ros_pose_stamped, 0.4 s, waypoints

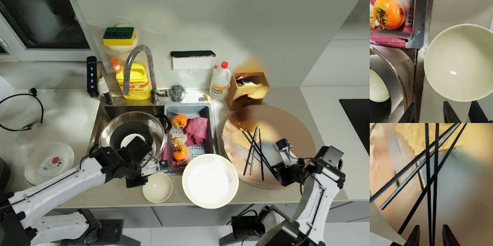R 189 -371 317, 51 20 -84, 37 -93 0, 28. L 178 123 295, 19 -22 -96, -98 -15 -16, 34. Camera -89 -13 1059, 54 -2 -84, -2 -100 1
right_pose: {position: {x: 0.1889, y: -0.3714, z: 0.3174}, orientation: {x: -0.942, y: -0.178, z: -0.280, w: 0.054}}
right_gripper: {position: 0.0282}
left_pose: {position: {x: 0.1775, y: 0.1227, z: 0.2947}, orientation: {x: 0.744, y: -0.652, z: 0.142, w: 0.020}}
left_gripper: {position: 0.0340}

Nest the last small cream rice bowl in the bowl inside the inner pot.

right_pose: {position: {x: 0.1890, y: -0.3714, z: 0.3174}, orientation: {x: -0.942, y: -0.179, z: -0.280, w: 0.054}}
right_gripper: {position: 0.0286}
left_pose: {position: {x: 0.0715, y: 0.0725, z: 0.2934}, orientation: {x: 0.740, y: -0.641, z: 0.200, w: -0.048}}
left_gripper: {position: 0.0343}
